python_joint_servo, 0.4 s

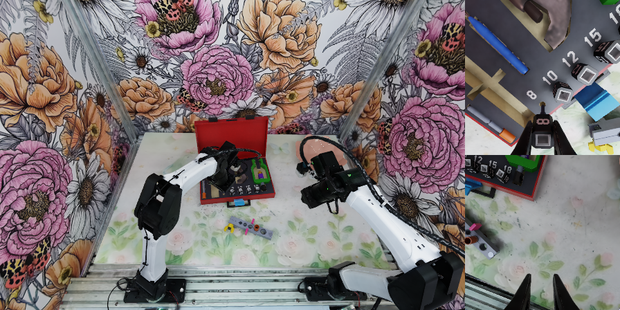R joints 18 71 66 -65 -2 -7, 252 -222 186, 32 13 -94, 41 -91 1, 24. L joints -31 115 93 -58 1 7, 359 79 92, 15 -11 -98, -64 -77 -1, 20. Camera -137 54 881, 65 -1 -76, -1 -100 1
right.servo_j([0.306, 1.243, 1.153, -1.130, -0.031, -0.119])
right.gripper.move(0.024)
left.servo_j([-0.546, 2.004, 1.617, -1.004, 0.023, 0.129])
left.gripper.move(0.020)

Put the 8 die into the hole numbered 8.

left.servo_j([-0.544, 2.012, 1.588, -0.970, 0.023, 0.130])
left.gripper.move(0.000)
